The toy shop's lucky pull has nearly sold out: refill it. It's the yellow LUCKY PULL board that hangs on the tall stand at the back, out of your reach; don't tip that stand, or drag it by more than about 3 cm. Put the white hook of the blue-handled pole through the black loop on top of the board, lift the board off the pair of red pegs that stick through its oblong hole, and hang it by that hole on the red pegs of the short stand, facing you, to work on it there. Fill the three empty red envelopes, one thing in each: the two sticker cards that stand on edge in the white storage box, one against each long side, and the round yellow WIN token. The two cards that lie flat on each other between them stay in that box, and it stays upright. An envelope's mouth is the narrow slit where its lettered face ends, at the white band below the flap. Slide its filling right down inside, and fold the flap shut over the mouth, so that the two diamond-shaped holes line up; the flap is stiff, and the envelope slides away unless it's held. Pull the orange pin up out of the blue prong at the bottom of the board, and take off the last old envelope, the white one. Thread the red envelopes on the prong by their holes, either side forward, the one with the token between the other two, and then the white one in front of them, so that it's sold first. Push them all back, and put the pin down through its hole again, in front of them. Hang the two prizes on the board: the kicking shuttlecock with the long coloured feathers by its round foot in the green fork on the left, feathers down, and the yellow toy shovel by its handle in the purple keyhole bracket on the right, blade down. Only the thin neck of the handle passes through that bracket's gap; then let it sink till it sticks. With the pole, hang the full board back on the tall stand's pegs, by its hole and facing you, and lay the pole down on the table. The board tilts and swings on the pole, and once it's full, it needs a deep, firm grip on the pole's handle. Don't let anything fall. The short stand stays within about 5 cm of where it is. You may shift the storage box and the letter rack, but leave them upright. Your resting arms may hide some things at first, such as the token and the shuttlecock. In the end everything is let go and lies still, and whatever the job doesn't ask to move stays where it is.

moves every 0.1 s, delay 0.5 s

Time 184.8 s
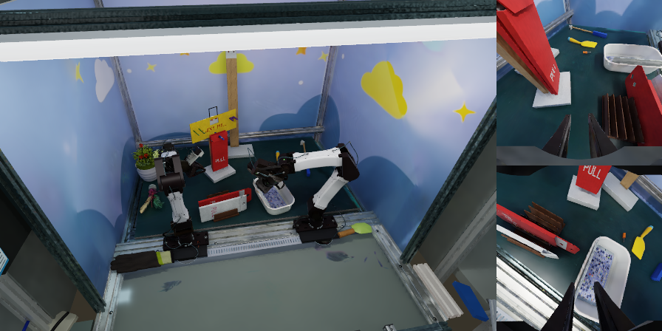C539 R516723488470578555568477569029 L444726521572553544550504414026

R511497504506510501500 L500505457483500524500
R509495506506506499500 L501506457484499524500
R509495506506503498500 L502507459485498525500
R508496506506502497500 L505508459486497525500
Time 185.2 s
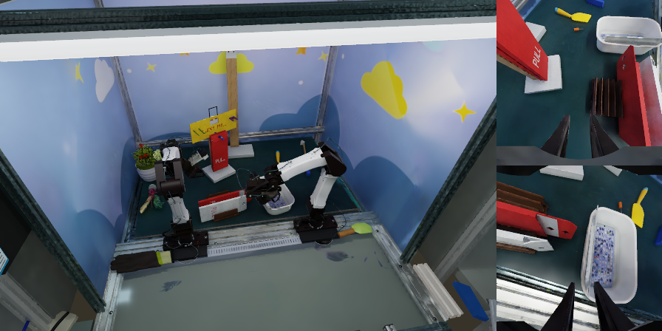C539 R519735482490580559585475547029 L445726512559573533546504411030

R508496507506501497500 L507509460487496525500
R506497506505501497500 L508510463490496522500
R505498504503500497500 L506511468491497519500
R503499502 L503511472493497516500
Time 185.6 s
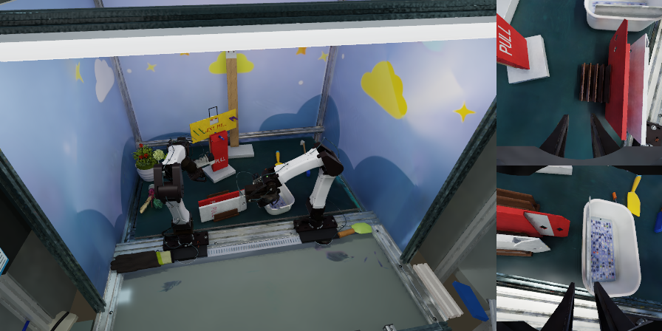C539 R520736480494580560590478539029 L447727503542588521542502409032

L500511474493497513500
L497510478494497511500
L497508481494498508500
L497507483495500507500
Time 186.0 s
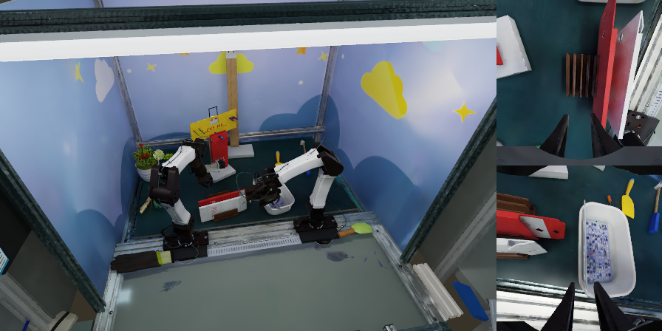C539 R521735482495578563590476537029 L453729495526596513539502408032

L499507483495501506500
L499507483495502506500
L500507483495502506500
L499507484496502506500
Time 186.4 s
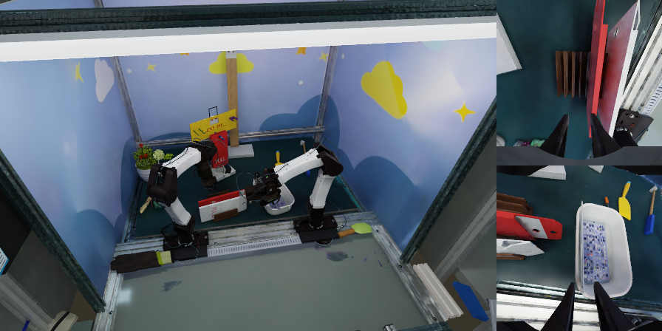C539 R522735482497577564589473536029 L457731490516598510539503408032

L497506485496502506500
L495505487496501505500
L493505489497500505500
L492504489497500505500
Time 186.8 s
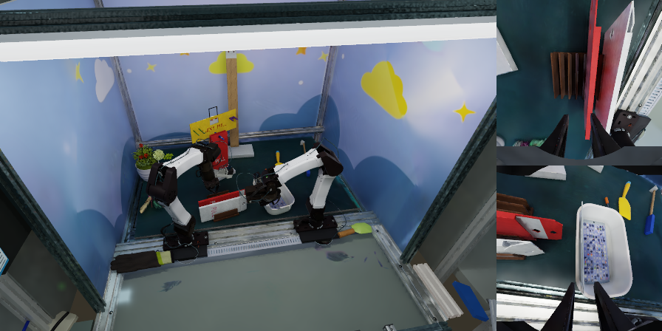C539 R522735482497577564589473536029 L459732489514599509538503407032

L492504489497500505500
L493504489497501505500
L493503490497501504500
L494501492498500503500
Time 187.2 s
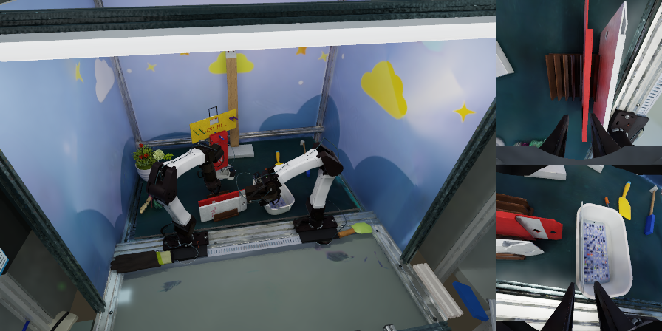C539 R522735482497577564589473536029 L461733487513599507536502407032

L496500495
L498499497
hold
hold
